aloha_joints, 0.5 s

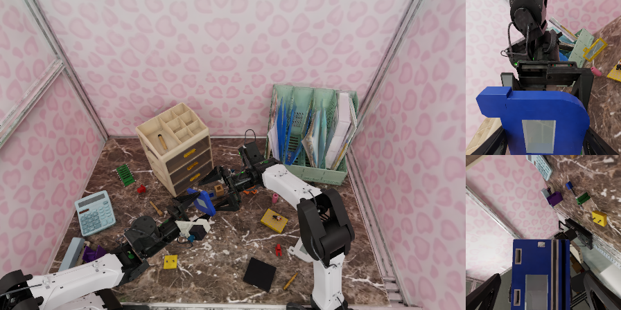R joints 27 113 85 -35 -75 61, 306 30 209, -32 92 -23, -44 -36 -82, 96. L joints -43 65 20 42 2 56, 260 47 229, 70 -72 -6, -44 -36 -82, 76. Camera -103 -57 912, 63 2 -77, 1 -100 -1
[-0.751, 1.140, 0.356, 0.735, 0.041, 0.972, 0.79, 0.477, 1.971, 1.490, -0.605, -1.302, 1.062, 1.00]

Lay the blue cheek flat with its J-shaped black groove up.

[-0.751, 1.142, 0.356, 0.721, 0.041, 0.971, 0.64, 0.483, 1.965, 1.478, -0.581, -1.294, 1.082, 1.00]
